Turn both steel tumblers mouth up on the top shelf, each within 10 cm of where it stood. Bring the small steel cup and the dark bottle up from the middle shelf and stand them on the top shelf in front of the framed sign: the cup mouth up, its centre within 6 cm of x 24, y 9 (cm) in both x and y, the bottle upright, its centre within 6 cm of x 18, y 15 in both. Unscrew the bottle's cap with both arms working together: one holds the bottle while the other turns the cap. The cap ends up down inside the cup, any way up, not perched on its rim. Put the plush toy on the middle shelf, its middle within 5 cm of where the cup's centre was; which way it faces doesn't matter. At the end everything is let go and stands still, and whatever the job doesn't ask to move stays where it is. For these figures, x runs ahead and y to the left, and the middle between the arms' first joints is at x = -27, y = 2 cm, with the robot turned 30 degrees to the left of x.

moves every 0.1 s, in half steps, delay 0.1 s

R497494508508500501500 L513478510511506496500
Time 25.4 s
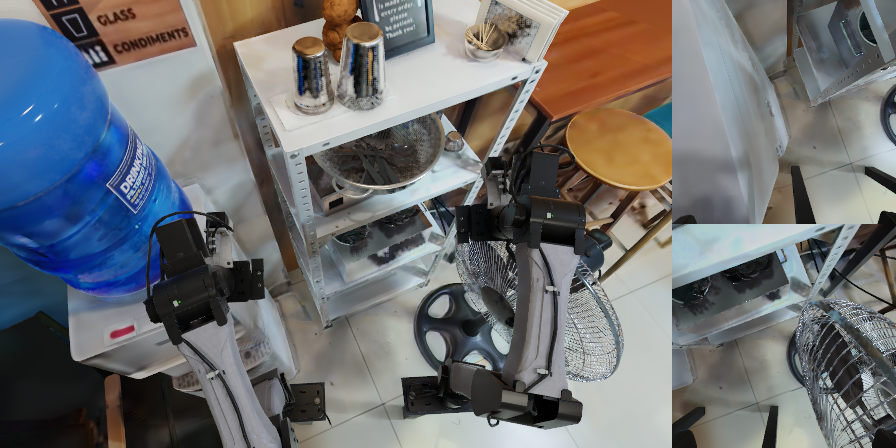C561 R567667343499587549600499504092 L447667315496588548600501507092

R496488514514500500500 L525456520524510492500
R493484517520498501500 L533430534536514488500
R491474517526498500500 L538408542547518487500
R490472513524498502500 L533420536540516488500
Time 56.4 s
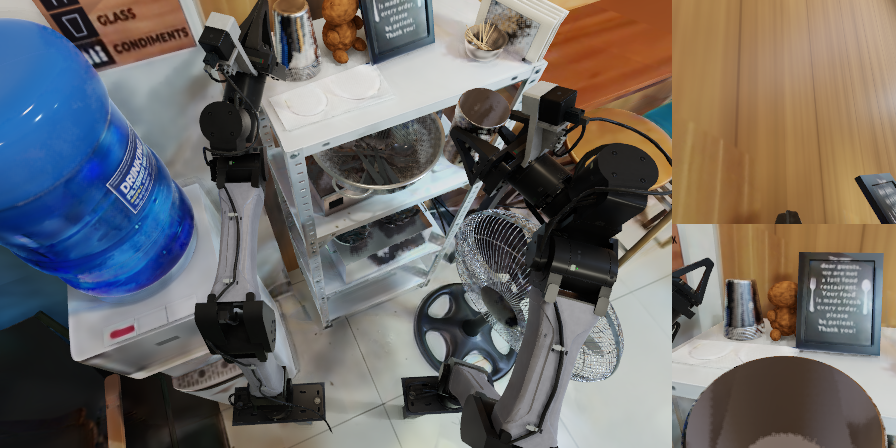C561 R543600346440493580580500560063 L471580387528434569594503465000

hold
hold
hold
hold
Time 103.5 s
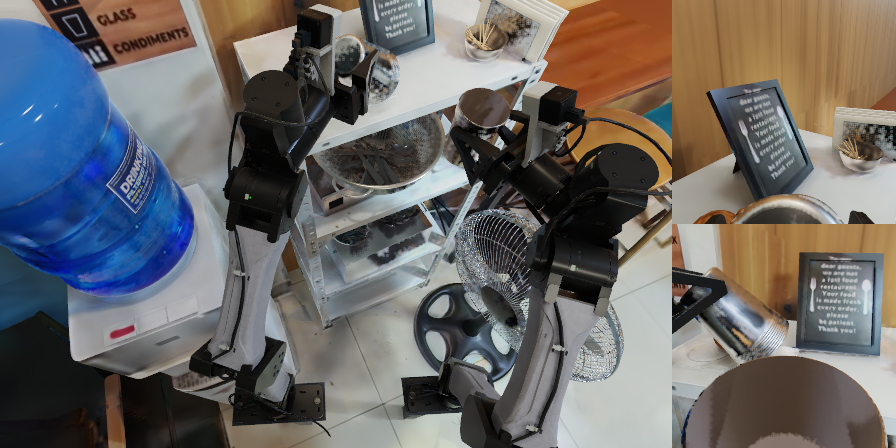C561 R543600346440493580580500560063 L504586368549485586587500451063

L501498504
L501498504
L501498504
L500496502
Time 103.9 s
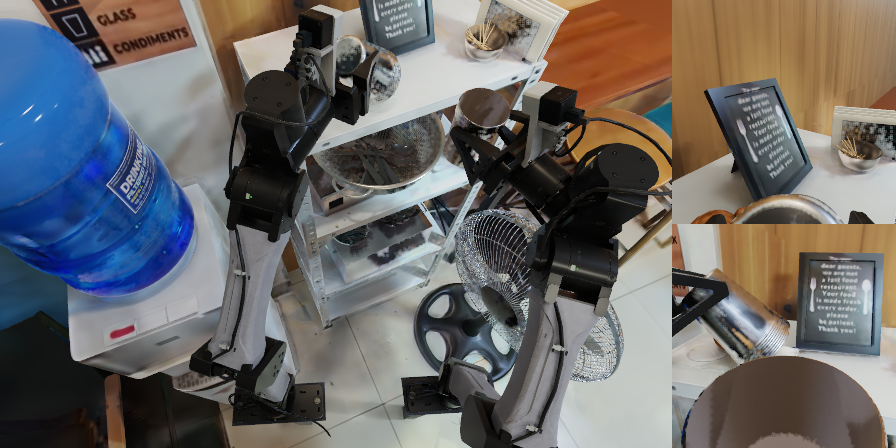C561 R543600346440493580580500560063 L504586368549486586587500450063

L500494500
L500496500
hold
hold
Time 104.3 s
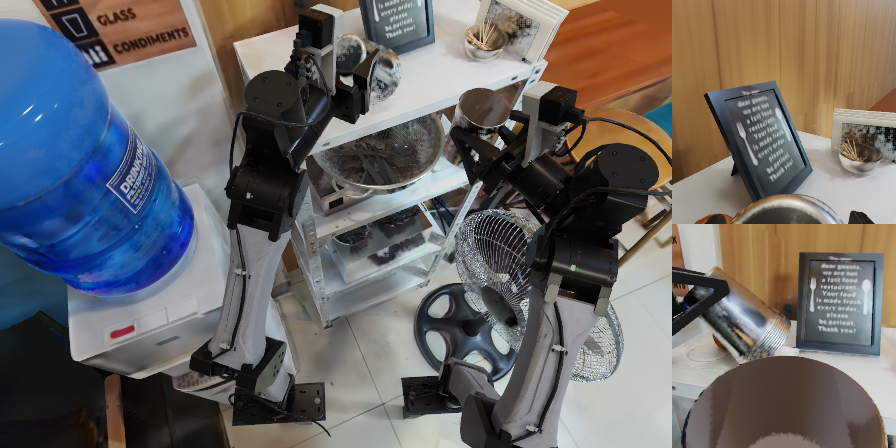C561 R543600346440493580580500560063 L504586368549484586587500450063

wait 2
L489502504498502500490
L479500507498504500490
L466500513
L457500515
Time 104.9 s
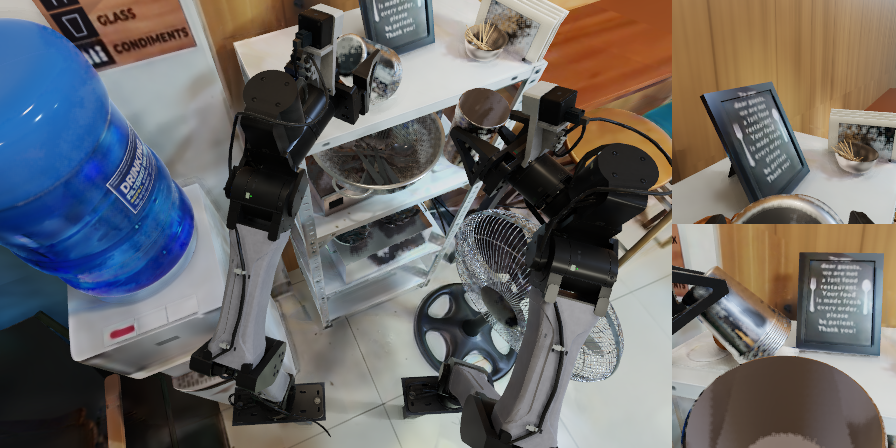C561 R543600346440493580580500560063 L504586368551484585586501449063

L457500515
L463500516
L465498517
L465498517500502500490
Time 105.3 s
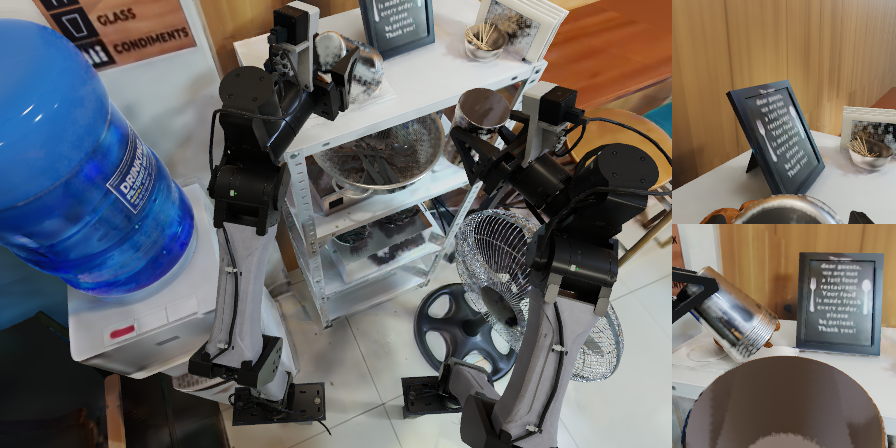C561 R543600346440493580580500560063 L497586370551485585586501449063

L467498519
L468498521
L470500522
L470500522
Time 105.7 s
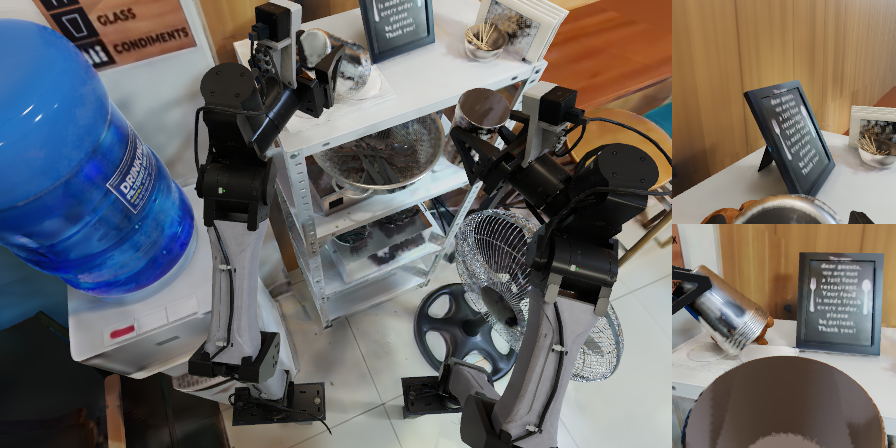C561 R543600346440493580580500560063 L492586371551485585586502449063

L471500520498498498490
L470500522
L479500519
L483500516
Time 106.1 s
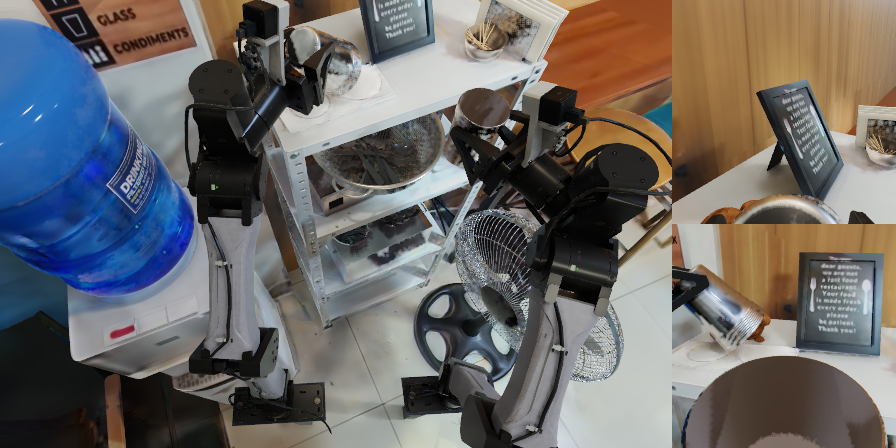C561 R543600346440493580580500560063 L488586372551485585586502449063

L494494511501494496490
L499490506501490496490
L502482498503488494490
L501478492503486494490
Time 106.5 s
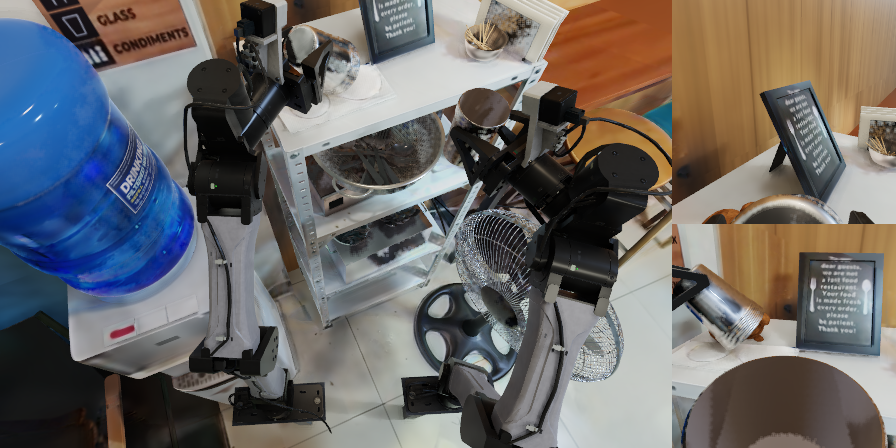C561 R543600346440493580580500560063 L488585373550484585586501449063

L496476485503482494490
L487472478503480494490
L477472466501476494490
L469472453499472494490
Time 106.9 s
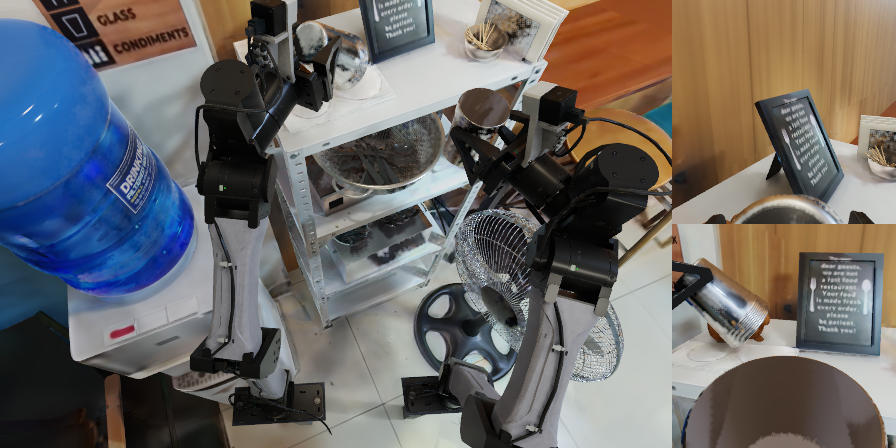C561 R543600346440493580580500560063 L491583372546482587588500453063

L461478441497470495490
L456484434496470497490
L449496441492468501490
L449516453486468502490
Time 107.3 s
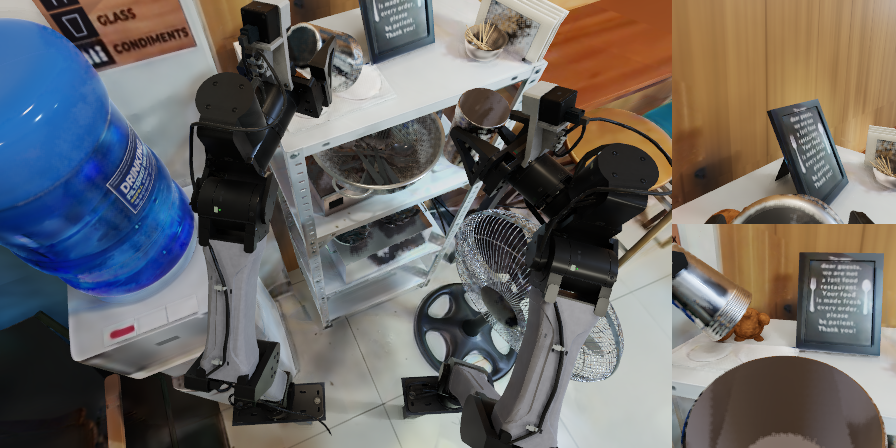C561 R543600346440493580580500560063 L488579363537479591592498462063

L443540465477464504490
L438556470471460505490
L432560459471456505490
L428556446472454508490
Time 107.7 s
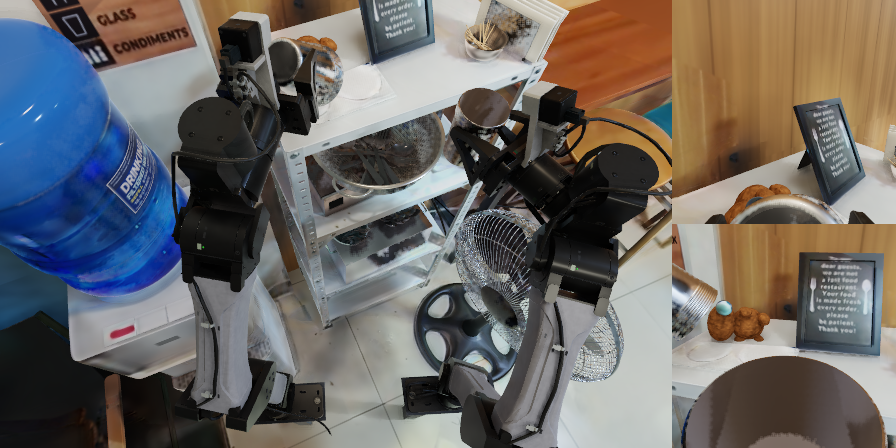C561 R543600346440493580580500560063 L481579354524483596597497475063

L427550440474454508490
L425548437476454508490
L428550442477456506490
L433550449479460507490
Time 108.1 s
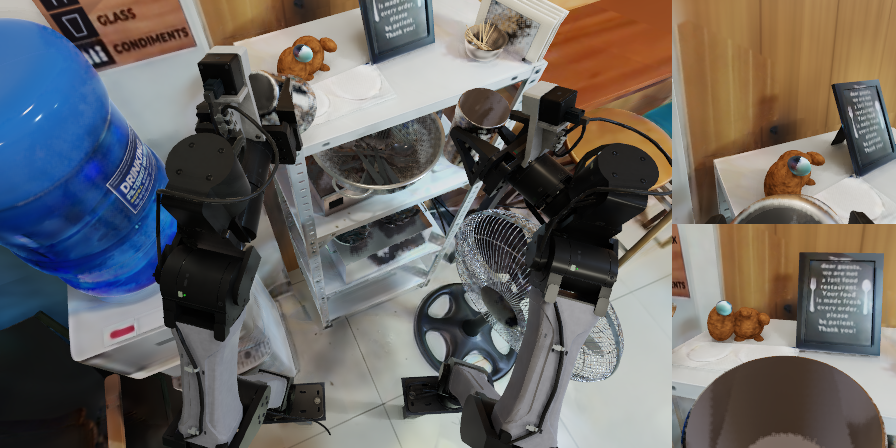C561 R543600346440493580580500560063 L473582343507490599600496492063

L440550458479466507490
L452548468481472507490
L465544476483478507490
L475542482483484507490
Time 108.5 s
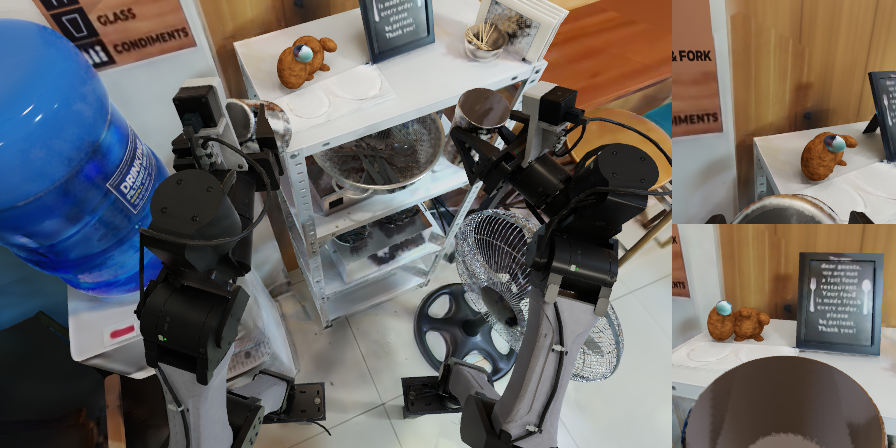C561 R543600346440493580580500560063 L466584335494493600600496505063

L476536486485486508490
L480532487487488506490
L482532487487490506490
L484532487487490506490
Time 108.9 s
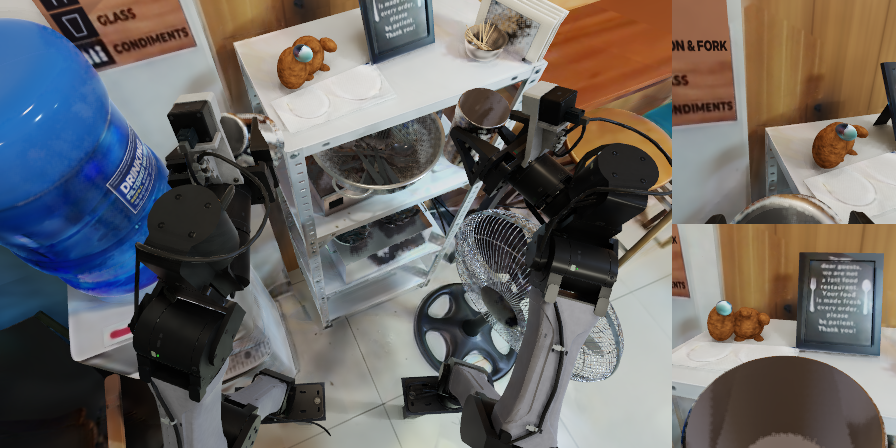C561 R543600346440493580580500560063 L464586331491496599600497509063

L484530487487490506490
L487530492487490506490
L488528498487492506490
L489526504489492506490
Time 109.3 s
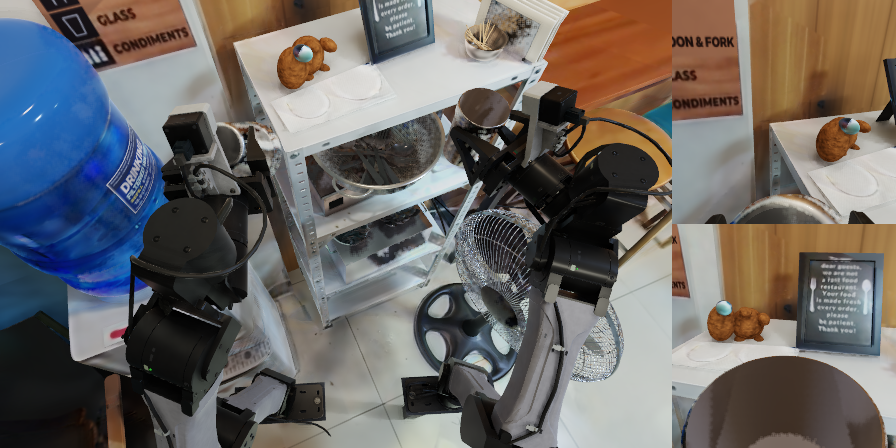C561 R543600346440493580580500560063 L463587329489496599599497510063

L491526507489492506490
L491524507489492506490
L491520505491494507490
L493518503491496505490
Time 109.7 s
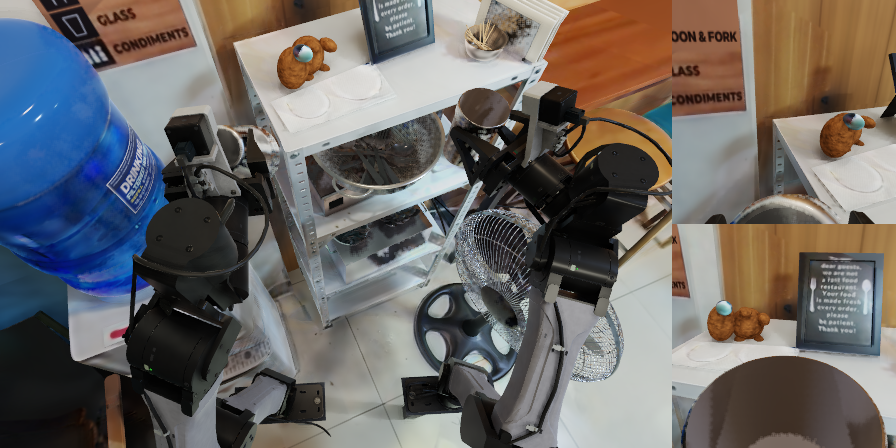C561 R543600346440493580580500560063 L463588329488498599599498512063

L495514503493496503490
L497508504
L497504504
hold
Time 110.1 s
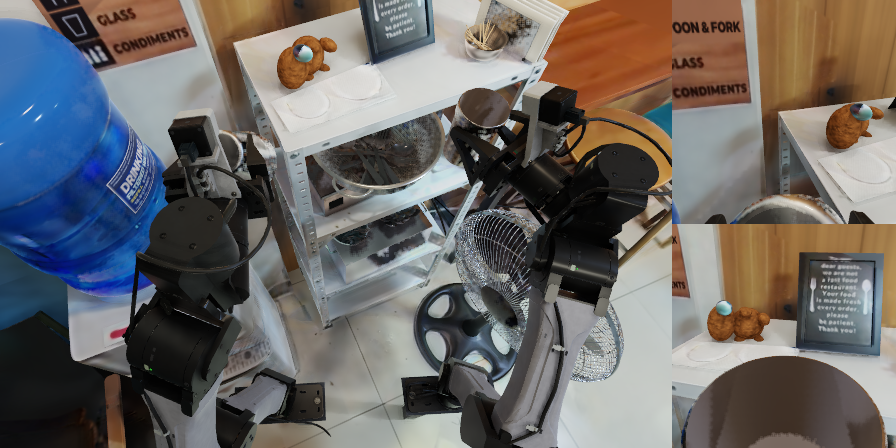C561 R543600346440493580580500560063 L462590329486501599599500514063

hold
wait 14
R486496514496506501490
R471494528493512503490
R448486534494512501490
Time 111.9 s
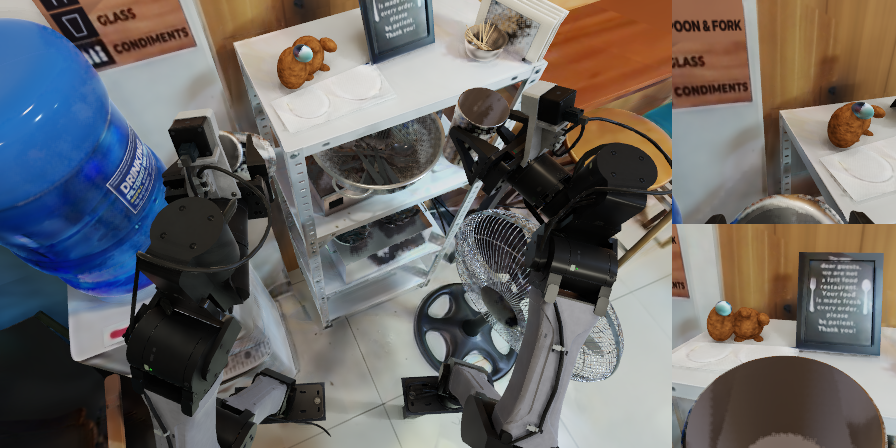C561 R542599347440493580580500560063 L462591329486501599599500514063

R441484537494512499490
R452486537494514497490
R452488533494514497490
R449486530496514497490
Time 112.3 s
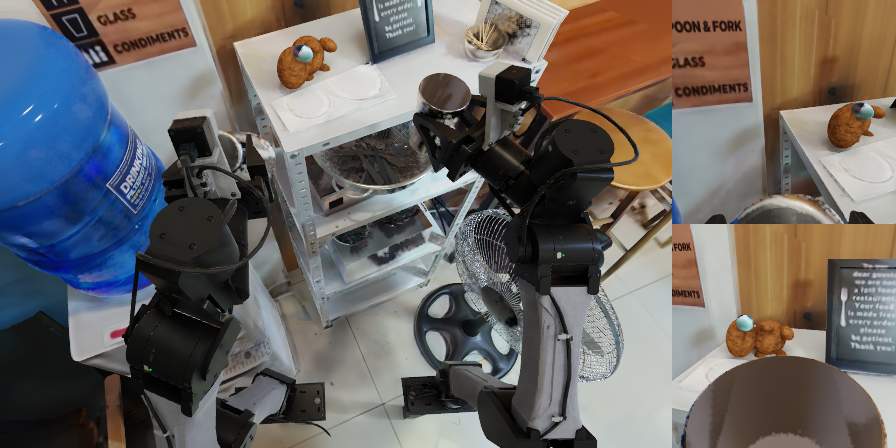C561 R529596350438495578578502562063 L462590328486501599599500514063

R441484525499510496490
R437484524501510496490
R435486524501510496490
R435490524499508496490
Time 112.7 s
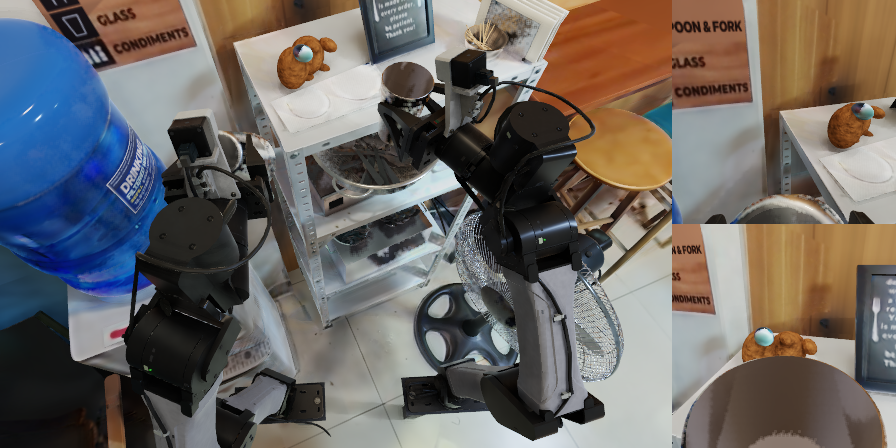C561 R516593352436496577577502564063 L462590328486501599599500514063

R434494522499508496490
R432498522499508496490
R430502517499506496490
R428504517501506496490
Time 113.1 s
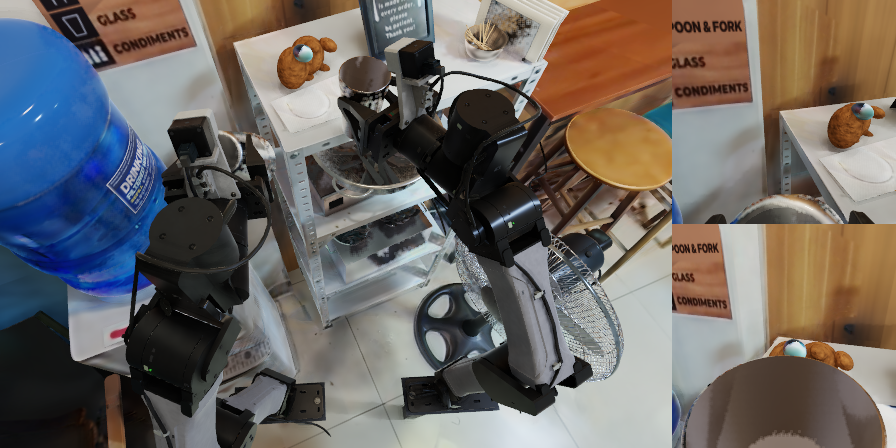C561 R502592353435498576576502565063 L462590328486501599599500514063

R430504517503506496490
R435502514503504496490
R447498518504504499490
R459496518506504501490
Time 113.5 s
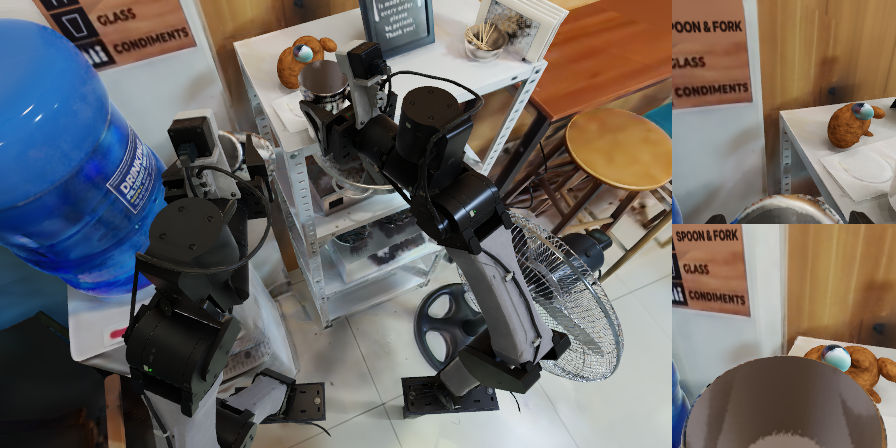C561 R489595355433500574574501567063 L462590328486501599599500514063

R465498517506504501490
R470492513508502503490
R478486511510502504490
R484486510510502504490
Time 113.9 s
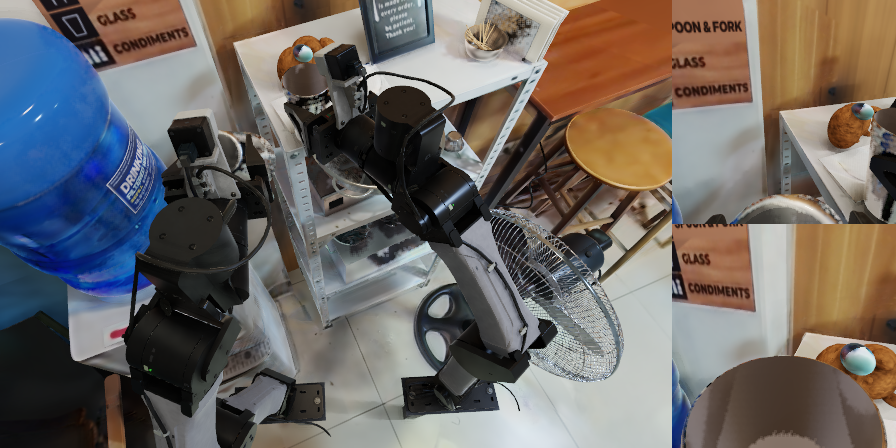C561 R484597357433503574574501567063 L462590328486501599599500514063

R487488508510502504490
R484496510508502503490
R482504509
R485506508504500501490
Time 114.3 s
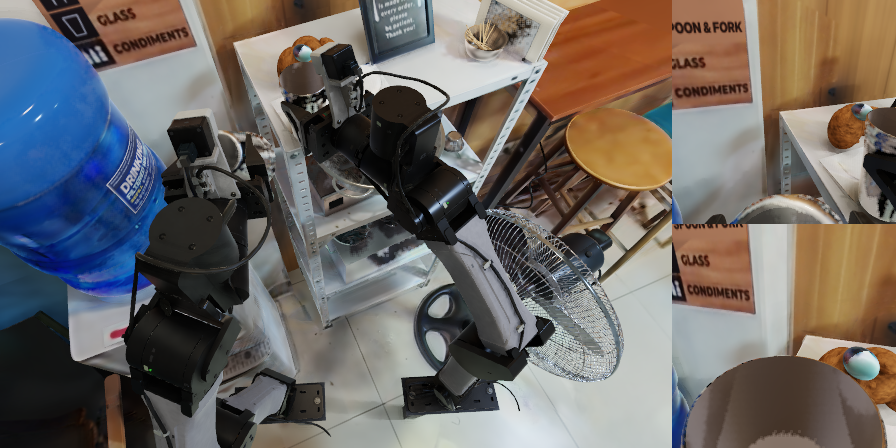C561 R483598358433501574574501567063 L462590328486501599599500514063

R487508504
R492508501
R492508501
R494508499
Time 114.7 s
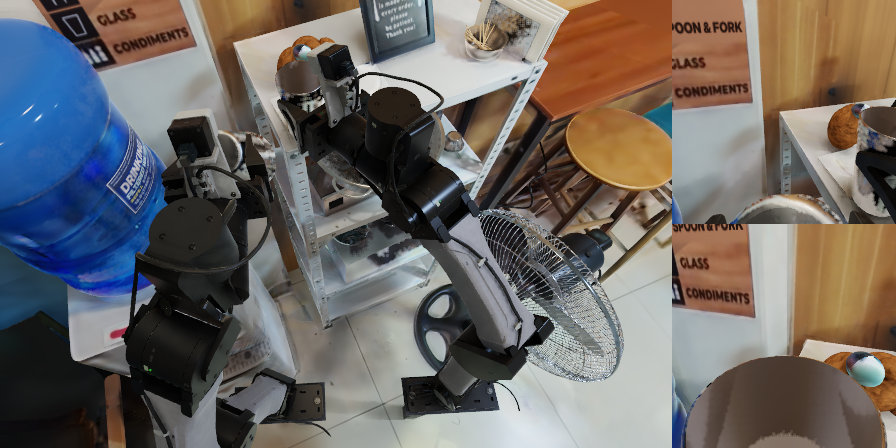C561 R482598359433499574574501567063 L462590328486501599599500514063

R494508499
R494508499
R494508499
R494508497
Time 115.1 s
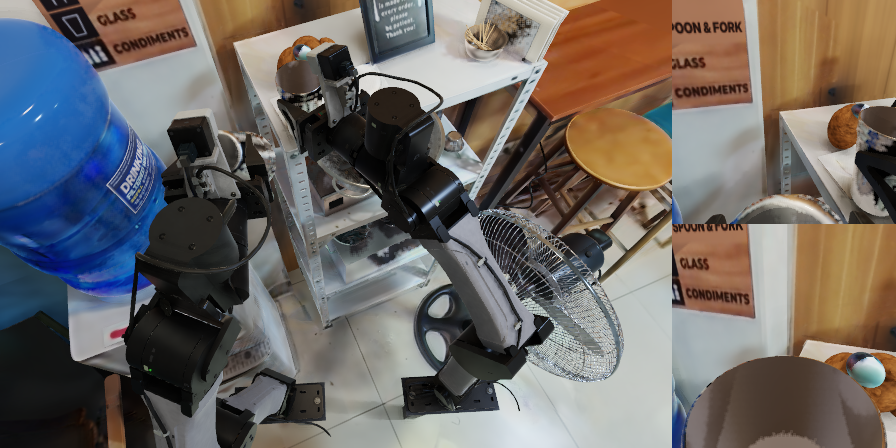C561 R482598359433499574574500567063 L462590328486501599599500514063

R496508497
R496508499
R496508499
R496506499
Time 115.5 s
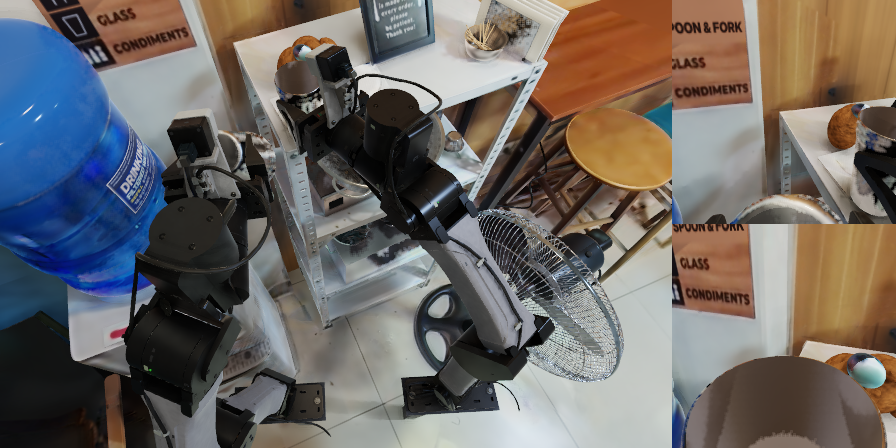C561 R482598359434498575575500566063 L462590328486501599599500514063

R498506500
R498506500
R498506500
R498506500
R498506500
R498506500
R500506500
R500506500
R500506500
R500506502
R500506502
R500506502
R500506502
R500506502
R500506502498500498517
R500506502498500498517
R500504502498500498515
R500484502505500505500
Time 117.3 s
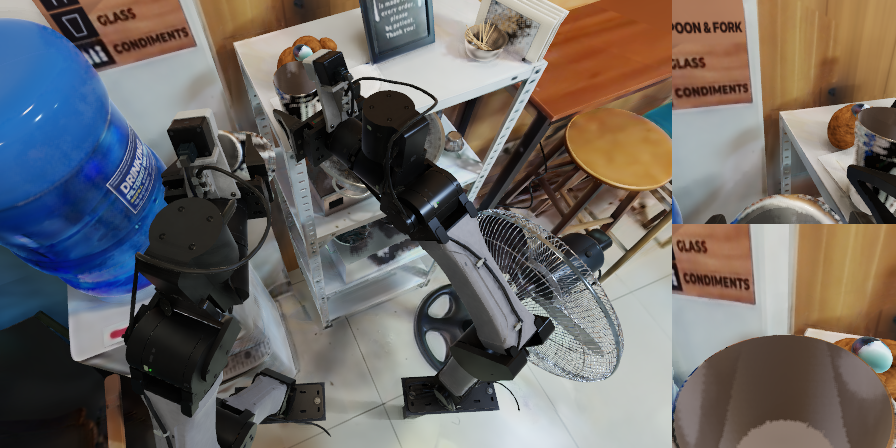C561 R482601358434504575575500567078 L462590328486501599599500514063

R500472502509500509500
R500468502511500510500
R514470486509502507500
R529474470507502505500
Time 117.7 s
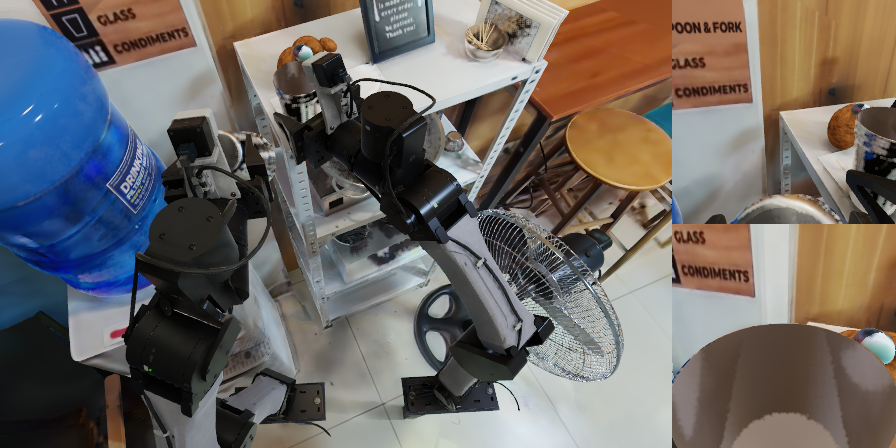C561 R481602359434505575575499567078 L462590328486501599599500514063

R547488449509502495500
R562494427510502487500
R566502415518502478500
R564514417521502469500
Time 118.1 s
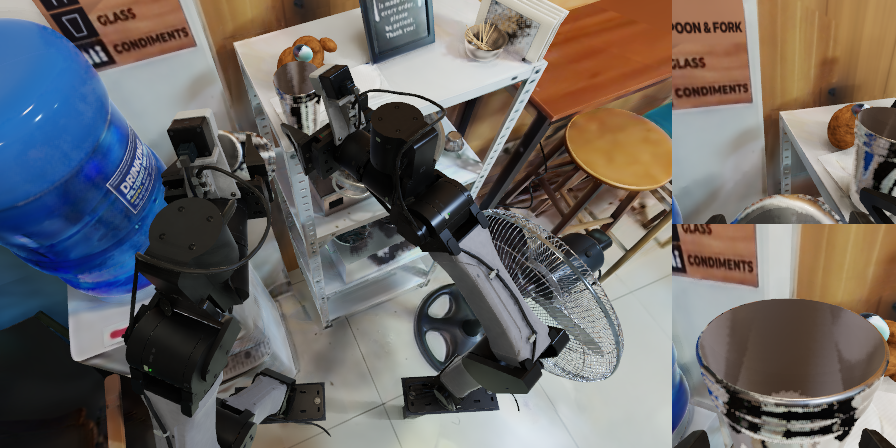C561 R484604355433507574574498567078 L462590328486501599599500514063

R553542432521502457500
R545560446518504450500
R538574453517504446506 L502508498496504501490
R537578457517502446506 L507516497493506503490
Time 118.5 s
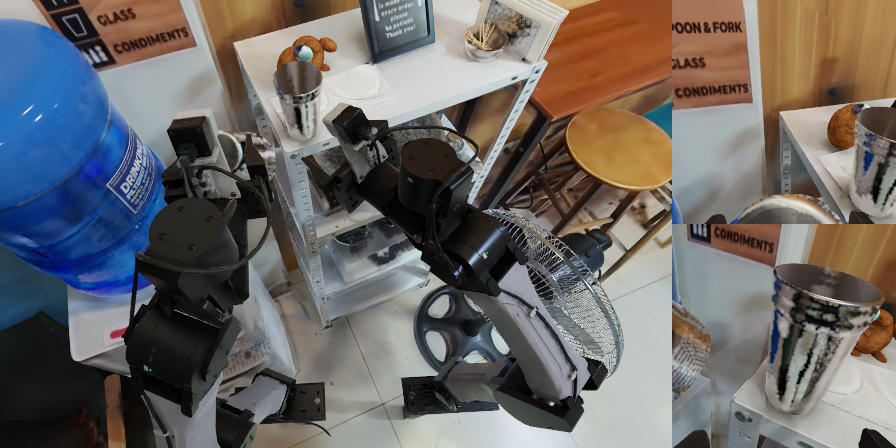C561 R492607341433511574571477567080 L462590328486500599599500514063

R541576456519502446506 L513536492485510506490
R545572457520502449500 L522556489476516508490
R544574454520500449500 L528576490468520513490
R543576456521498447500 L532588489465524515490
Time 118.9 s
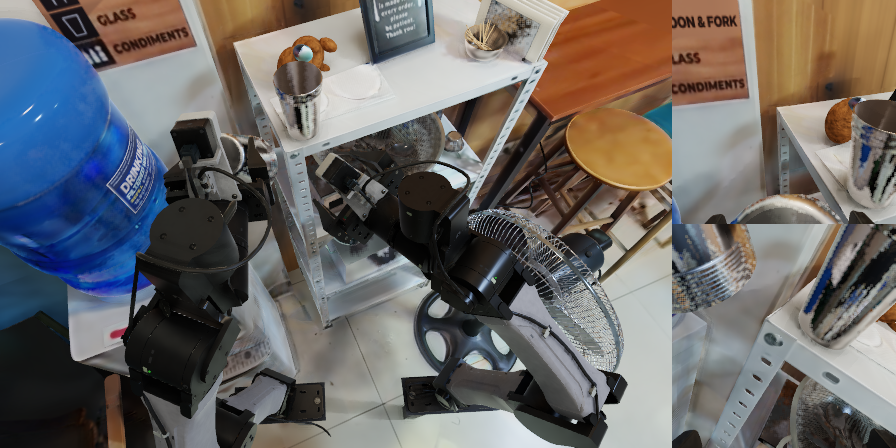C561 R495618335435521573562458566086 L462591328487502599599501513063

R541580458519498446500 L540598492461526516490
R541582460519498446500 L543604497459528518490
R540586462519498444506 L549608500456530519490
R540586462519500444506 L553614500454530519490
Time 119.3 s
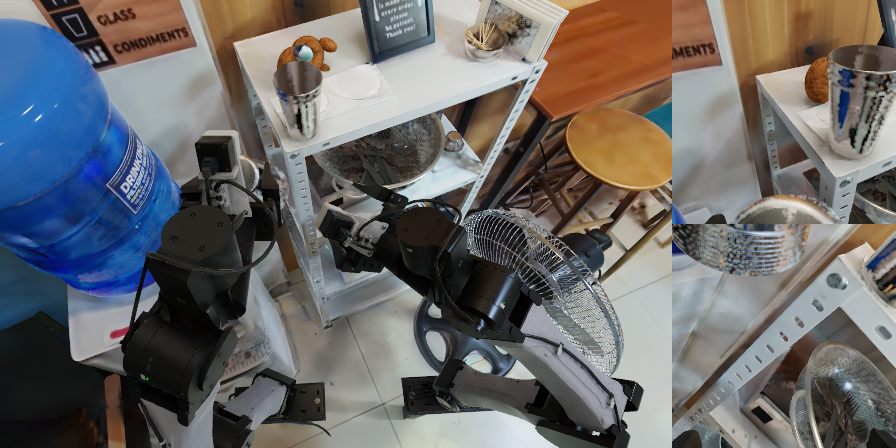C561 R498630327438530572546439565086 L466600326496514599600506503063

R540584464521500447500 L555618497454532519490
R540582464520500449500 L556618493454534519490
R540560480516504460500 L540594492463526516490
R537554482516504462500 L540590488463526514490
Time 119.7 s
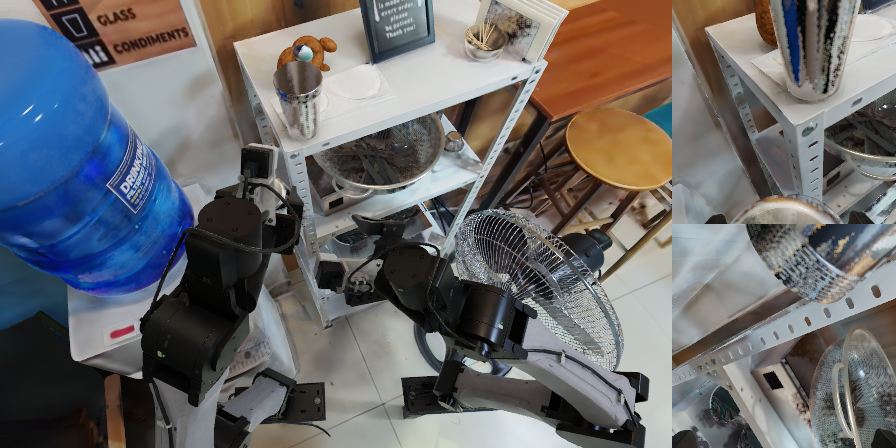C561 R501644319443540572523424561091 L474615328509534594598512486063

R535556481518504462500 L546594489463528514490
R531552483515502468500 L542588492465524515490
R533554481516502466500 L544596493463526516490
R533552481518504466500 L546598491463528516490
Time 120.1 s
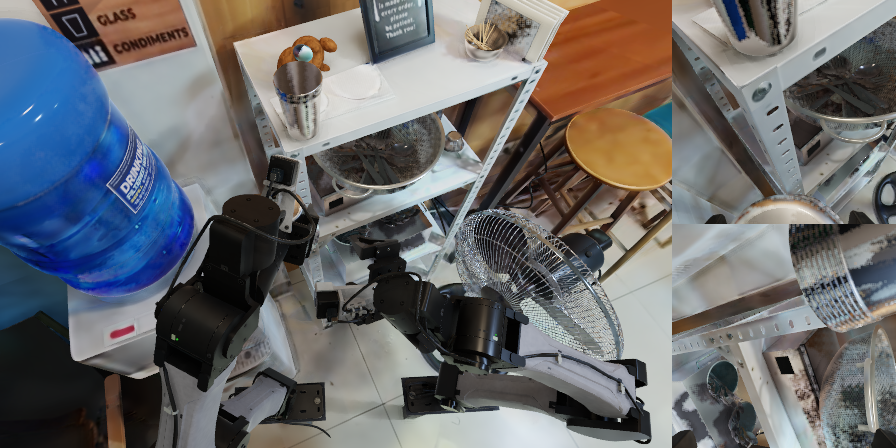C561 R502652315447544573508417556091 L479624327516545588596514475063

R531546483515502470500 L540590492465524515490
R533550485517504468500 L544596491463526514490
R535552485519504467500 L548598489461526514490
R533548485519502471500 L544592489464524512490
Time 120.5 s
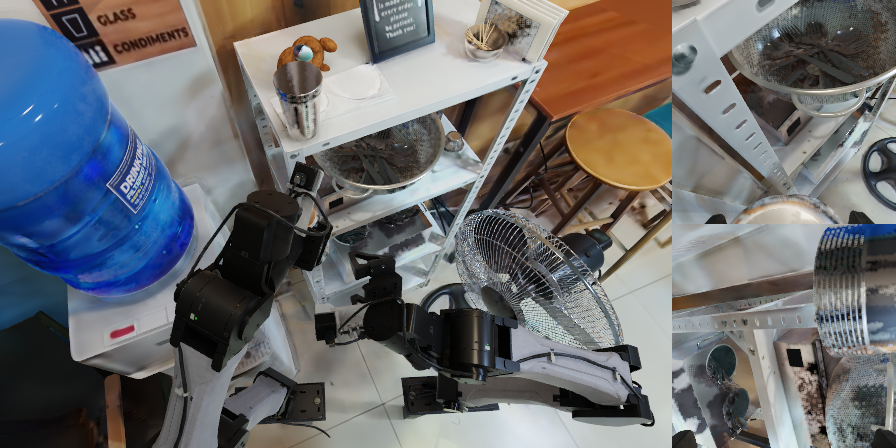C561 R502659310450546573495414551091 L485633328523556580592514464063

R534550487519502469500 L547596487463526514490
R536550490521504469500 L547600483463526514490
R534546489519502471500 L544594481466526513490
R536550490521502469500 L548596481463526514490
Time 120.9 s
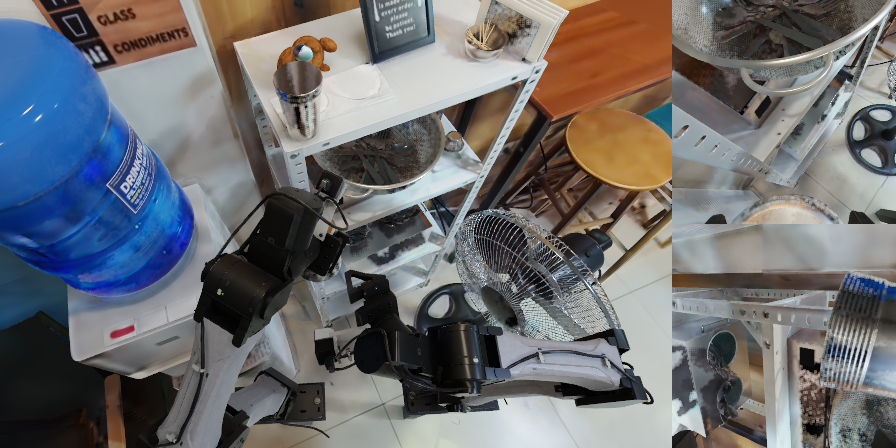C561 R503667305453548574480412544091 L492644328528567569587513452063

R538554492521502469500 L550598482463526514490
R536552492521502469500 L548594479466526513490
R537554496521502469500 L546598479464526512490
R537554496523504467500 L546596477466526513490
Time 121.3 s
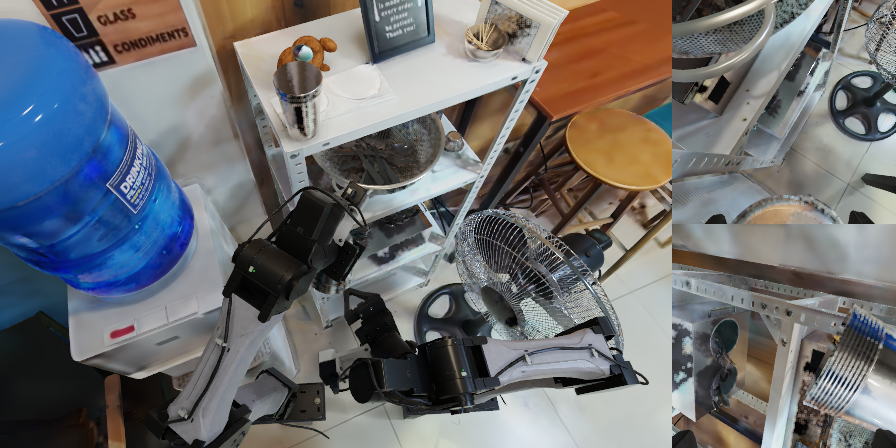C561 R504674301456549575466413536091 L499655327531577556581509442063

R535554497521502467500 L546590477468526511490
R537554498523502467500 L548594475468528511490
R538554502525502468500 L549596473466528511490
R538550502525500468500 L545592473468526511490
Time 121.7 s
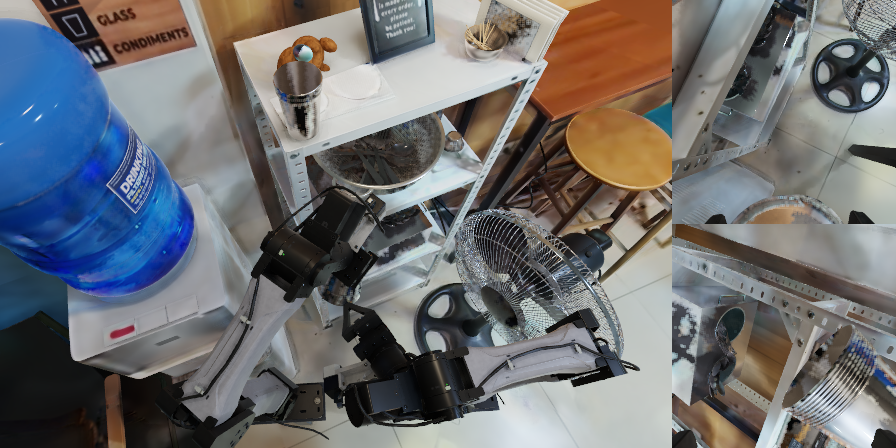C561 R505683298460549577452417529091 L505667326532585542574505433063

R540546504525500468500 L545596469466526511490
R540544506525500468500 L542596466466528511490
R540542506527500468500 L538594464466526511490
R541542509527498468500 L537598461464528510490
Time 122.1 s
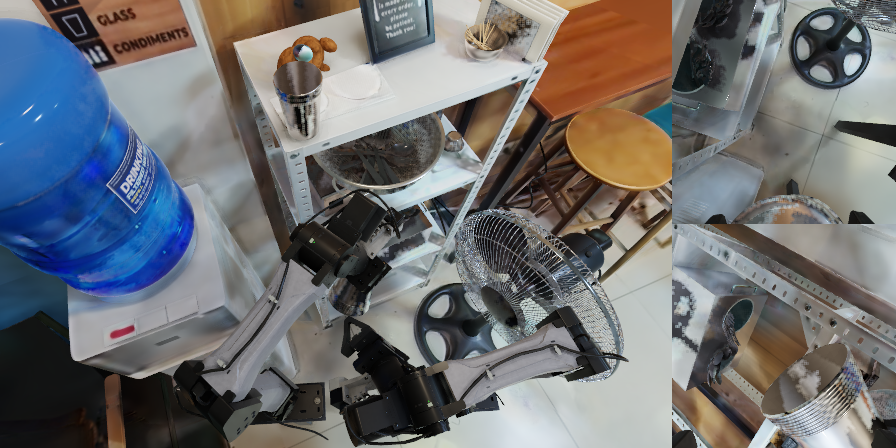C561 R507691295464550579440423521091 L512679325532590528567499426063

R539536508527498470500 L533596459464528510490
R537530510527498472500 L529590458466526509490
R532518513524498477500 L519570458470522507490
R532512515524500479500 L511562459472518508490
